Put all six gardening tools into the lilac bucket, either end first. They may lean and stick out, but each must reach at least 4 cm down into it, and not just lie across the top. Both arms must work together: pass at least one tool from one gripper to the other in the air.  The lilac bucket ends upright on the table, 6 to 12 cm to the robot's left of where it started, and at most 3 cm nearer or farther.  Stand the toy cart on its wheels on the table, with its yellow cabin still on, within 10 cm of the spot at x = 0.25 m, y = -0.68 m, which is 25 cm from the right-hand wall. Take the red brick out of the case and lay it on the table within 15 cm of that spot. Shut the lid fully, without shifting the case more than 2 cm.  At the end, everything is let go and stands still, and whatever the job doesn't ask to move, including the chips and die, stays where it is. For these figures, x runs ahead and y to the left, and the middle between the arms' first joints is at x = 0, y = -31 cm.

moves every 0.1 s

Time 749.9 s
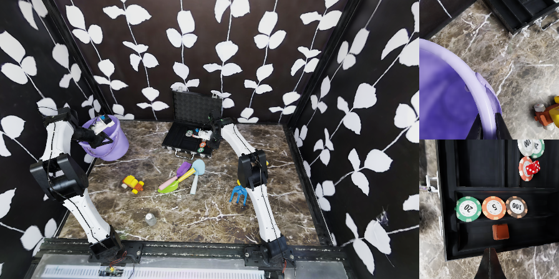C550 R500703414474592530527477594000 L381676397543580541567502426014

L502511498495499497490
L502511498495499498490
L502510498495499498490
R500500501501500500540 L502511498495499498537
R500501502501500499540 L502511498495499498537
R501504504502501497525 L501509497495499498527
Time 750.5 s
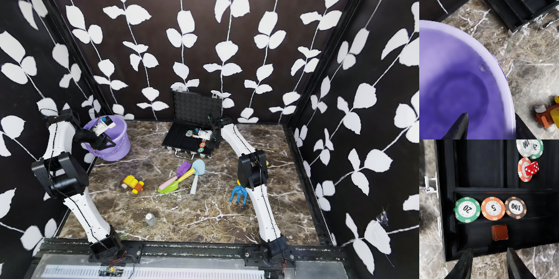C550 R500703415474592530527477593040 L381679398544581539567498426049

R502507505503501495500 L502498496
R502509508505500492500 L501485496
R503510510506500491500 L499480497502499502500
R503512510506500490500 L497465497505499502500
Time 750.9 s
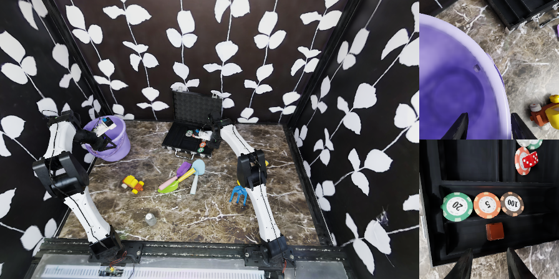C550 R502705417479592533527473592040 L382681396546581535568494427050

R500511510506499491500 L495453496506499503500
R498511509505499493500 L496440487508499504500
R496511509504499495500 L498434478509500503500
R496511509503499496500 L504438466509500503500
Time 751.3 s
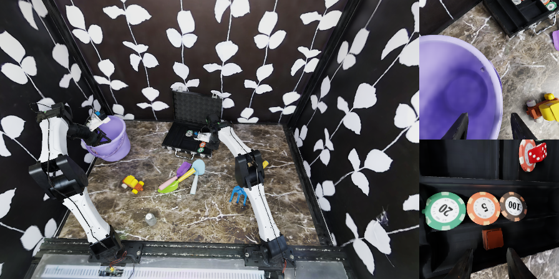C550 R502710420484592536525468592040 L380667394544580540569499428050

R496513508501500497500 L508436461510501503500
R497514506500500497500 L510447465510502504500
R499514503499500497500 L510461472508502503500
R500512499498500497500 L507479483505502502500
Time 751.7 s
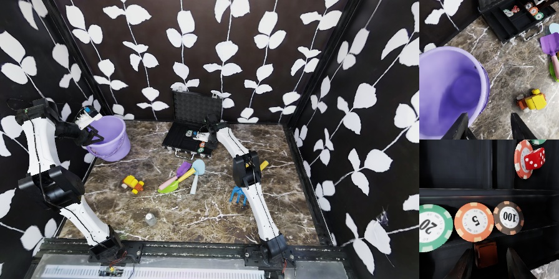C550 R500713423484591538525466591040 L382653385542578546569506428050

R502511497497500496500 L503490491503502501500
R502510496497500496500 L501493495503501501500
R503509494497500496500 L500492496503501501500
R504508493497500496500 L500491497503501502500
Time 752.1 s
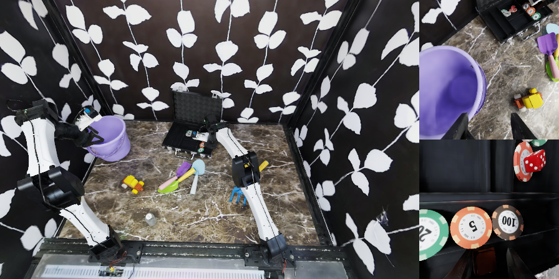C550 R500713424484591538525466591040 L382653384543578546569504428050

R504507493497500496500 L500490497504501502500
R504507493497500496500 L500490497504501502500
R504507493497500496500 L500490498504501502500
R505507493497500496500 L501493499503501501500
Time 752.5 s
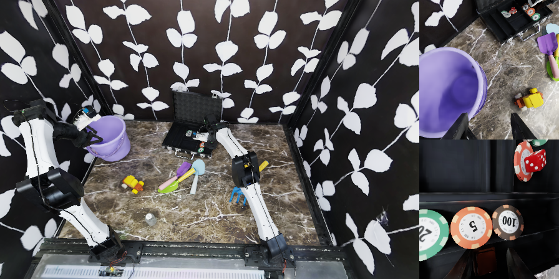C550 R499714424484591538524466591040 L382651383542577547568507427050

R504507493497500497500 L501497500
R504507494497500498500
R503506495
R504505496
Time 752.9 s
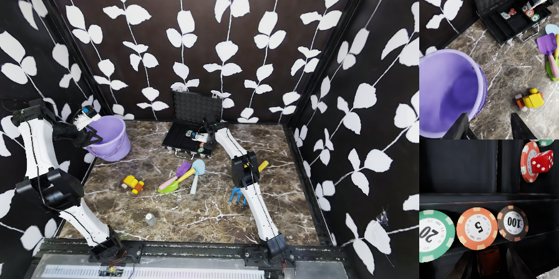C550 R499714423485591538523466591040 L382650383542577548568508427050

R503505497
R504504498
R504504498
R503504497498500499493
R503504497498500499493
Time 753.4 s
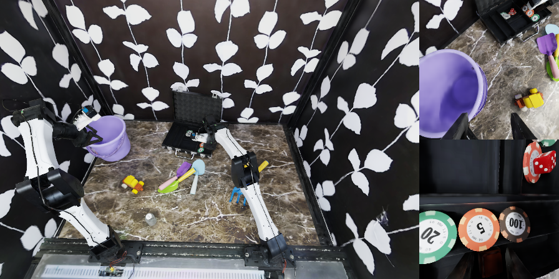C550 R499714422485592537523467591036 L382650383542577548568508427050

R503503498499500499490
R502502499500500499494
R502502500500501499470
R503502501500501499472
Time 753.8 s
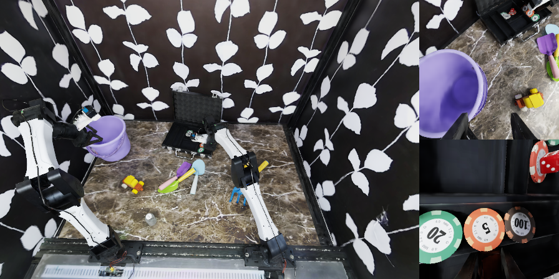C550 R499715422486592536522468592026 L382650383542577548568508427050

R503501501500501499475
R503501502500501500475
R502501502500501500475
R502501502
R502501502
R502501502
R502501502
R502501502
R502500502
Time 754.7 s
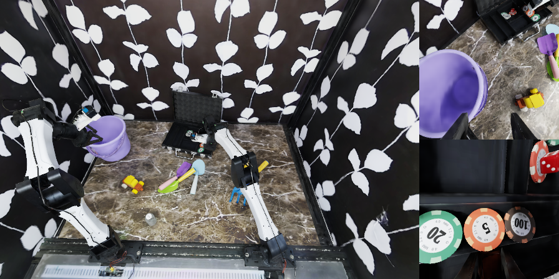C550 R499715422486592536522468592026 L382650383542577548568508427050

R502501501
R502501501
R502501501
R502501500
R502499499 L507504503499499501500
R501496499 L513508505498498501500
